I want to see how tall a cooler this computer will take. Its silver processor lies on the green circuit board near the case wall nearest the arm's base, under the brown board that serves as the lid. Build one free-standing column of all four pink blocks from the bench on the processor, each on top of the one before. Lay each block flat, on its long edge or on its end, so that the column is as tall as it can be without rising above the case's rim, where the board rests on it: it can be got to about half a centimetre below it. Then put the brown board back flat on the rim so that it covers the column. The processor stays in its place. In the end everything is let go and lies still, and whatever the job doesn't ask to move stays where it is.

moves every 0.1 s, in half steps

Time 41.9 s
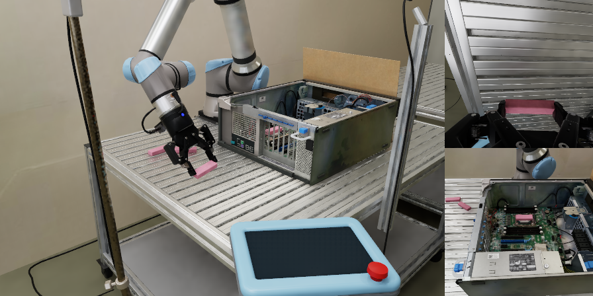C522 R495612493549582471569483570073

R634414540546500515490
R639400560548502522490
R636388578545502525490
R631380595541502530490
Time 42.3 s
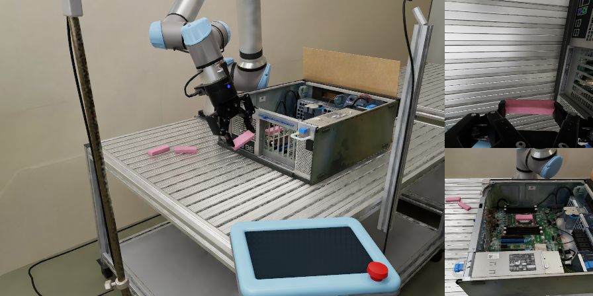C522 R520593504537593497573473562073

R619374608536502533490
R606372619532502536490
R588374624525500536490
R570382621519500535490
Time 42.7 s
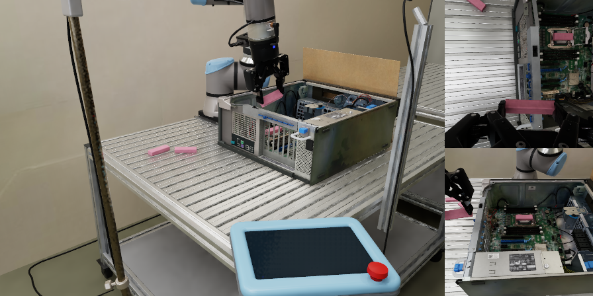C522 R539570526515598516579478557073

R552394610514500531490
R536412595511500528490
R523432573507500521490
R512458545503500513490
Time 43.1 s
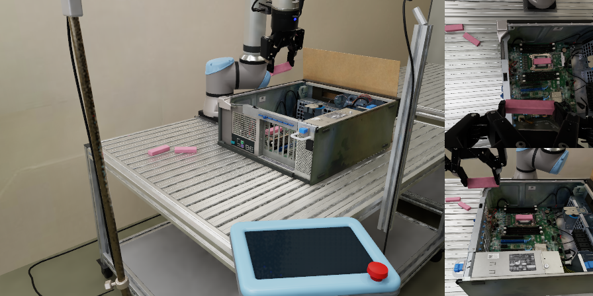C522 R545554543500598522582488556073

R505482518
R501498504
hold
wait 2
R511540511511498505490
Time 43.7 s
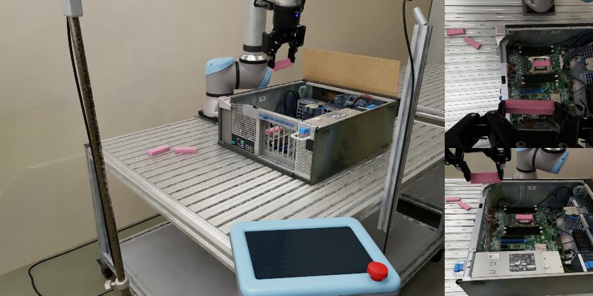C522 R546553544498598522582489556073

R534632549533496522490
R556734605556490545490
R540680588542490537490
R528682614541486545490
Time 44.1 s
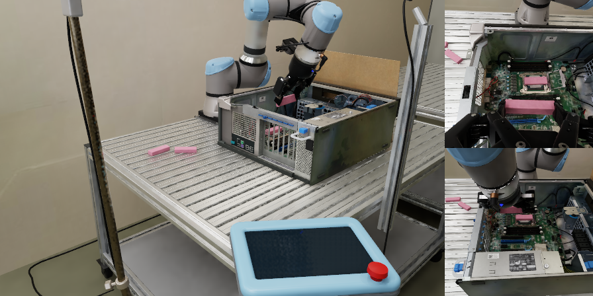C522 R553585559476586546581492558073

R514668628538482548490
R511670638540480551490
R498574566518490526490
R498520516504498507490
